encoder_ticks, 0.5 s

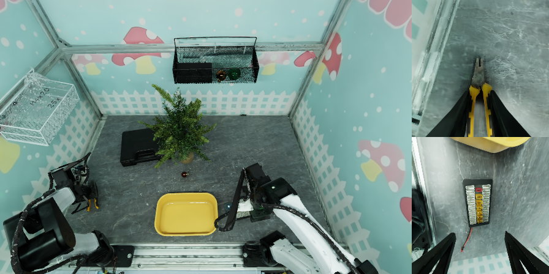R joints 25 52 45 -69 3 -76, 154 -242 117, 22 4 -97, 96 19 22, 77. L joints 34 76 29 -14 7 13, 250 443 23, 46 16 -87, 32 -95 0, 34. Camera -124 -66 873, 63 0 -78, 0 -100 0
2336,2643,2555,1264,2083,1180,77,2433,2918,2378,1893,2123,2196,34

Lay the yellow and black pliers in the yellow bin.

2336,2643,2555,1264,2083,1180,79,2330,2792,2428,1718,2071,2102,0
